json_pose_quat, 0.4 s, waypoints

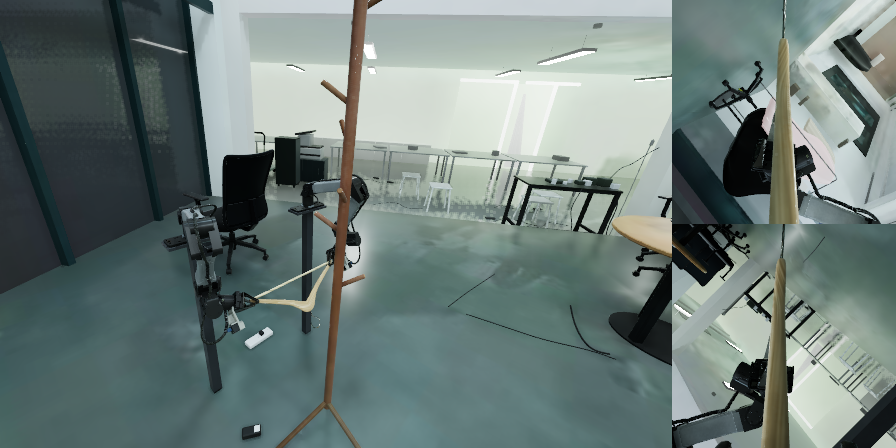R 281 -209 666, 29 90 -32, -70 -2 -71, 43. L 286 207 685, 30 -88 -38, 78 0 63, 12. Camera 1148 -680 1417, -63 67 -38, 71 70 5
{"right": {"position": [0.281, -0.209, 0.666], "rotation": [0.571, -0.706, 0.402, 0.117], "gripper": 0.043}, "left": {"position": [0.286, 0.207, 0.685], "rotation": [0.540, 0.694, 0.455, -0.137], "gripper": 0.012}}

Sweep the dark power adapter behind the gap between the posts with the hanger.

{"right": {"position": [0.283, -0.202, 0.670], "rotation": [0.581, -0.703, 0.394, 0.114], "gripper": 0.030}, "left": {"position": [0.286, 0.207, 0.686], "gripper": 0.000}}
